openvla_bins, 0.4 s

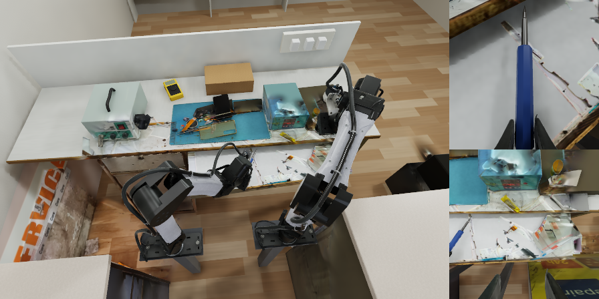R 330 -72 779, -1 7 100, 100 -6 2, 41. L 73 102 969, 35 -7 93, 87 40 -30, 18. Camera 910, -2 -55 -84

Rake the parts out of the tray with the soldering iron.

128 128 128 128 128 128 117 128 128 129 128 126 127 0
